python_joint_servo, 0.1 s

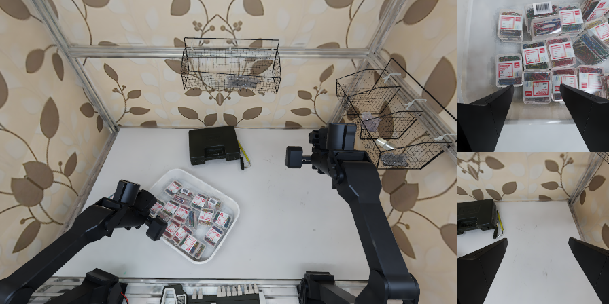R joints -1 71 75 -45 0 0, 356 -313 283, 77 -2 -64, -3 -100 0, 86. L joints -17 61 36 -39 7 14, 228 213 79, 38 -25 -89, -54 -84 0, 63. Camera -57 -56 791, 64 1 -77, 1 -100 0
right.servo_j([-0.018, 1.234, 1.316, -0.779, 0.006, 0.004])
right.gripper.move(0.086)
left.servo_j([-0.295, 1.069, 0.631, -0.678, 0.125, 0.246])
left.gripper.move(0.063)

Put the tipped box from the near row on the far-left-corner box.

left.servo_j([-0.301, 1.084, 0.620, -0.650, 0.119, 0.240])
left.gripper.move(0.064)
